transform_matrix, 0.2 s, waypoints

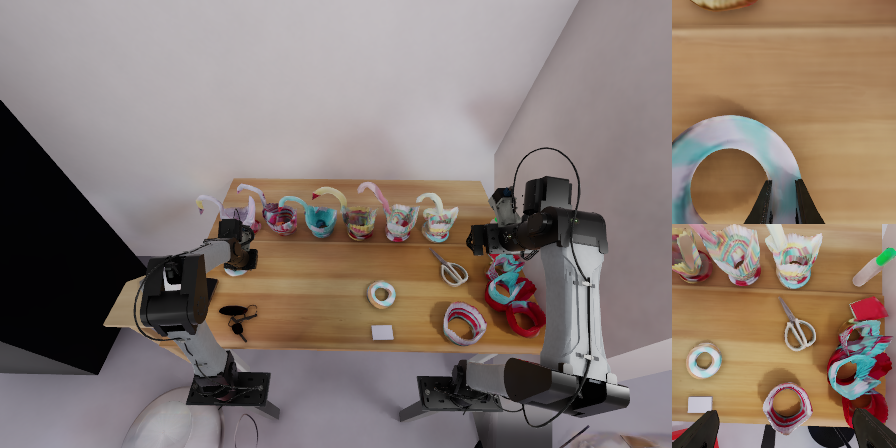R 279 -347 327, 50 2 -87, 4 -100 0, 92. L 381 336 35, 38 0 -93, 0 -100 0, 16. Camera -120 24 881, 63 1 -78, 2 -100 1
right matrix: 0.866 0.042 0.498 0.279 0.038 -0.999 0.019 -0.347 0.498 0.003 -0.867 0.327; gripper: 0.092
left matrix: 0.926 -0.001 0.379 0.381 0.000 -1.000 -0.002 0.336 0.379 0.002 -0.926 0.035; gripper: 0.016

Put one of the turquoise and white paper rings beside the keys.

right matrix: 0.866 0.043 0.498 0.279 0.038 -0.999 0.019 -0.347 0.499 0.003 -0.867 0.328
left matrix: 0.911 -0.001 0.413 0.389 -0.001 -1.000 0.000 0.337 0.413 -0.001 -0.911 0.050; gripper: 0.014
